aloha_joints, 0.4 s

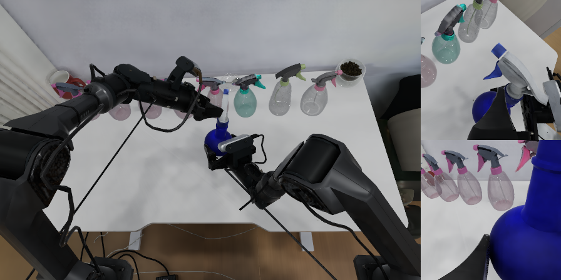R joints 49 141 -55 20 -63 11, 368 39 134, 80 50 -33, 45 -86 -23, 85. L joints -12 113 -77 -60 51 71, 394 51 290, 13 -75 -65, -77 -49 41, 61. Camera 2 -1 850, 47 9 -88, 0 -100 -10
[-0.215, 1.964, -1.338, -1.052, 0.899, 1.235, 0.61, 0.861, 2.461, -0.966, 0.354, -1.101, 0.189, 0.86]

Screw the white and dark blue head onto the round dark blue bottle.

[-0.283, 1.884, -1.330, -0.693, 0.773, 0.631, 0.62, 0.940, 2.644, -1.167, 0.408, -1.121, 0.036, 0.45]
